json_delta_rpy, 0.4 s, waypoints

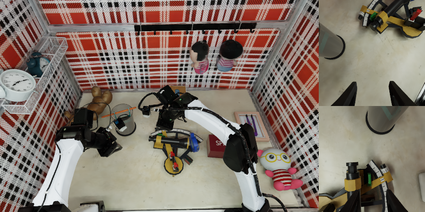R 375 51 162, 19 39 -90, 97 -21 12, 41. L 257 235 198, 32 -47 -82, -82 -57 1, 46. Camera -124 52 898, 64 0 -77, -1 -100 -1

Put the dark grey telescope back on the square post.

{"right": {"position": {"x": 6.6, "y": 7.6, "z": -52.8}, "rotation": {"roll": -5.4, "pitch": -0.5, "yaw": -2.0}, "grip": 0.23}, "left": {"position": {"x": -0.1, "y": -0.2, "z": 0.0}, "grip": 0.49}}
